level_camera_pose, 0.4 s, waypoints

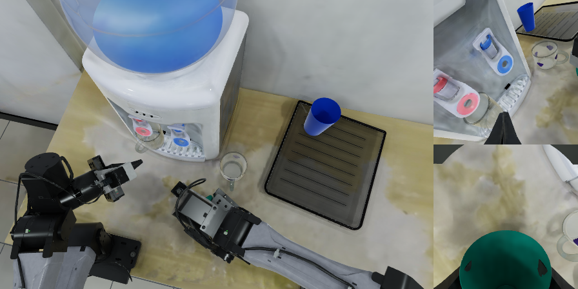R -22 729 87, -19 94 29, 65 -10 76, 76. L -185 633 188, 74 37 56, 40 43 -81, 0. Camera 806, 0 94 35, 100 0 0
R494682272481594529565490576076 L454658297574537556540543419000

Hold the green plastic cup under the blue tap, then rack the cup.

R486674280471575559584490554054 L454658297574537556540542419000
